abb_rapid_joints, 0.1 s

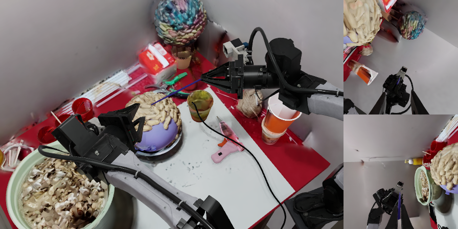R joints 22 76 50 17 -42 84, 328 24 303, 42 90 -11, -5 -10 -99, 3. L joints 29 70 63 -52 71 -62, 293 212 298, 62 -73 -29, 53 12 84, 31. Camera -227 327 1138, 49 -19 -85, -36 -93 0
T_ROB_R: MoveAbsJ [21.8,76.3,50.2,16.6,-42.2,83.7], vmax, fine, tool0;
T_ROB_R: g_MoveTo 3.2;
T_ROB_L: MoveAbsJ [29.2,69.5,62.8,-51.5,70.5,-62.5], vmax, fine, tool0;
T_ROB_L: g_MoveTo 31.3;

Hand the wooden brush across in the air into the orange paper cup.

T_ROB_R: MoveAbsJ [18.2,68.0,52.3,1.1,-42.5,68.7], vmax, fine, tool0;
T_ROB_R: g_MoveTo 0.0;
T_ROB_L: MoveAbsJ [29.6,72.8,68.6,-52.9,60.1,-55.1], vmax, fine, tool0;
T_ROB_L: g_MoveTo 32.2;
